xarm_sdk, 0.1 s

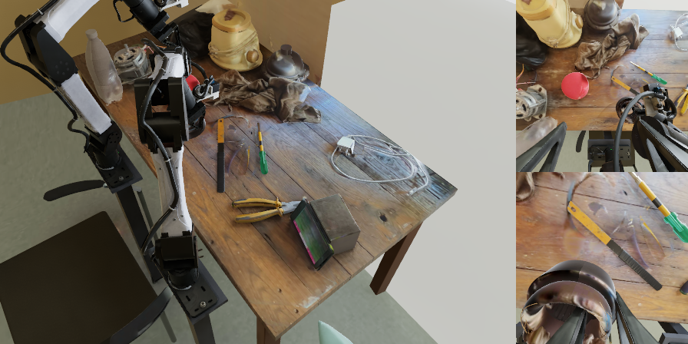R 250 132 112, 24 1 -97, 15 -99 3, 32. L 277 279 314, 47 0 -88, 2 -100 1, 92. Camera -117 -688 891, 39 54 -75, 81 -59 0
right.set_servo_cartesian([250.1, 132.0, 111.8, 178.4, -13.6, 9.0])
right.set_gripper_position(292)
left.set_servo_cartesian([276.9, 278.5, 314.4, 179.3, -27.8, 1.3])
left.set_gripper_position(850)

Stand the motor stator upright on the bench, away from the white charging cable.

right.set_servo_cartesian([224.4, 174.0, 80.7, 179.0, -10.4, 19.3])
right.set_gripper_position(0)
left.set_servo_cartesian([276.9, 278.5, 314.5, 179.3, -27.8, 1.3])
